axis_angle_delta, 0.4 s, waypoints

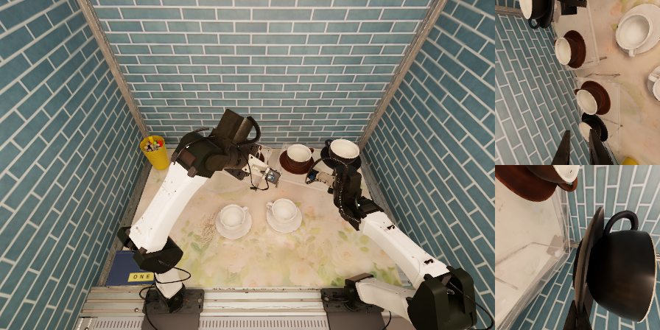R 375 -292 254, 89 -30 -35, 33 -11 94, 4. L 297 32 409, 55 -46 -70, -54 44 -72, 18. Camera -132 57 892, 65 -1 -76, -1 -100 0

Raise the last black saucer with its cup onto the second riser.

right position: 2.7 -0.7 -3.9; rotation: 0.29 0.06 -0.96 1.7; gripper: 0.0
left position: 0.0 0.0 0.0; gripper: 1.8
